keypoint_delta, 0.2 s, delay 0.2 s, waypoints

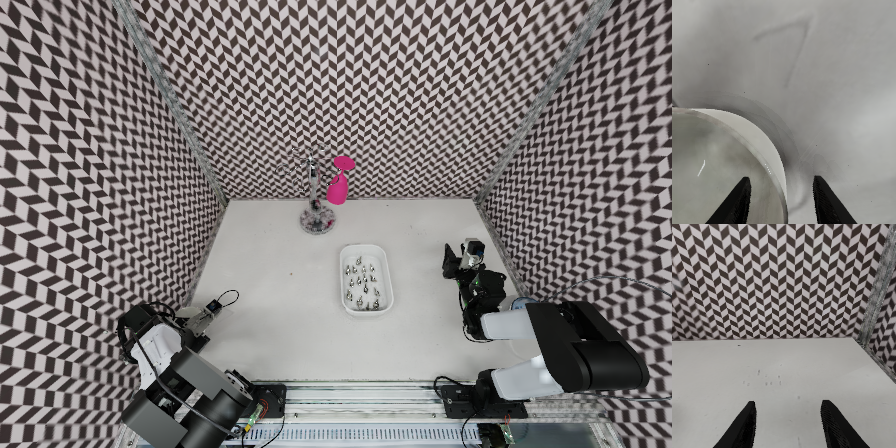R 368 646 426, 2 6 100, 100 -1 -2, 47. L -405 751 189, -12 95 27, 81 25 -53, 45. Camera 797, -1 78 63, 100 1 0

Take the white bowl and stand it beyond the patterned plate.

R500499500505500500496500500 L499498502505501502498498507
